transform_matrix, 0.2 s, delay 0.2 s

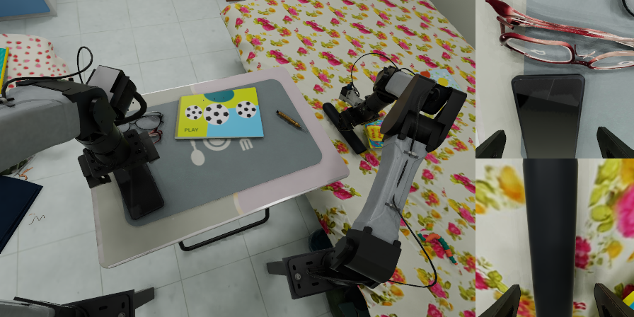R 425 -557 -154, 8 3 -100, 21 -98 -2, 74. L 283 148 44, 2 0 -100, 32 -95 1, 92. Camera 52 -1 569, 38 -16 -91, -19 -98 10
right matrix: 0.975 0.206 0.077 0.425 0.204 -0.978 0.033 -0.557 0.082 -0.017 -0.996 -0.154; gripper: 0.074
left matrix: 0.947 0.322 0.022 0.283 0.322 -0.947 -0.003 0.148 0.019 0.010 -1.000 0.044; gripper: 0.092

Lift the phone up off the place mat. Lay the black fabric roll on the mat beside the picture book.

right matrix: 0.974 0.212 0.082 0.431 0.211 -0.977 0.022 -0.552 0.085 -0.005 -0.996 -0.171
left matrix: 0.947 0.322 -0.013 0.278 0.322 -0.947 0.012 0.148 -0.008 -0.016 -1.000 0.019
